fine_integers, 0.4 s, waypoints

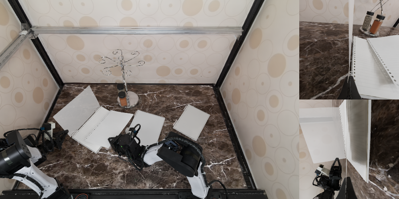R 272 132 78, 55 75 -37, -27 -26 -93, 1. L 325 386 62, 84 -48 -26, -44 -87 21, 2. Camera -124 -57 886, 64 -2 -77, -1 -100 1
27173,13175,7758,-18470,6769,-3788,64,32532,38632,6185,21656,-3296,15727,240

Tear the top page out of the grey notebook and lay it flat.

26744,11720,7498,-18797,6429,-4210,0,32825,39095,6395,21913,-3177,15902,0
